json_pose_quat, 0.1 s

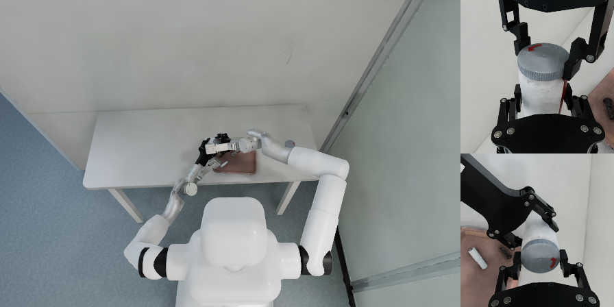R 568 49 151, 48 52 -71, 75 17 63, 50. L 590 86 107, 90 -43 4, -29 -67 -69, 52. Camera -147 31 1257, 51 -3 -86, -1 -100 2
{"right": {"position": [0.568, 0.049, 0.151], "rotation": [0.054, 0.521, 0.763, 0.379], "gripper": 0.050}, "left": {"position": [0.590, 0.086, 0.107], "rotation": [0.112, -0.570, 0.392, -0.714], "gripper": 0.052}}

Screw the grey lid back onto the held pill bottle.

{"right": {"gripper": 0.010}, "left": {"position": [0.589, 0.084, 0.108], "rotation": [0.110, -0.569, 0.393, -0.714], "gripper": 0.012}}
